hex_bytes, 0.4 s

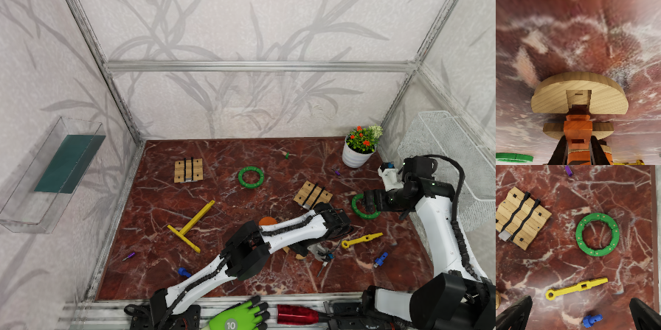R 426 705 417, 0 91 42, 100 -1 1, 93. L 158 858 347, -30 93 19, -49 2 -87, 20. Camera 885, 0 78 63, 100 -1 0

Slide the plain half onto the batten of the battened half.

80080080080080080000080980381980A8157FDD9E
